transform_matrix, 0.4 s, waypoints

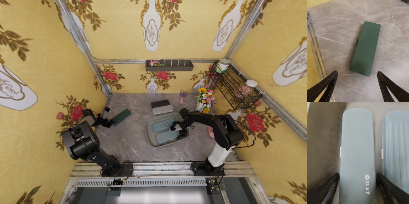R 257 -122 23, -19 50 -85, 94 34 -1, 85. L 358 446 74, 57 -28 -77, -48 -88 -4, 89. Camera -59 61 800, 65 0 -76, 0 -100 -1
right matrix: -0.283 0.941 -0.186 0.257 0.798 0.338 0.499 -0.122 0.532 -0.007 -0.847 0.023; gripper: 0.085
left matrix: 0.669 -0.476 0.571 0.358 -0.388 -0.879 -0.277 0.446 0.634 -0.036 -0.773 0.074; gripper: 0.089

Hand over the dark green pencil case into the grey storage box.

right matrix: -0.282 0.942 -0.185 0.257 0.798 0.337 0.499 -0.122 0.533 -0.007 -0.846 0.023; gripper: 0.090
left matrix: 0.651 -0.586 0.482 0.368 -0.499 -0.809 -0.311 0.430 0.572 -0.038 -0.819 0.026; gripper: 0.090
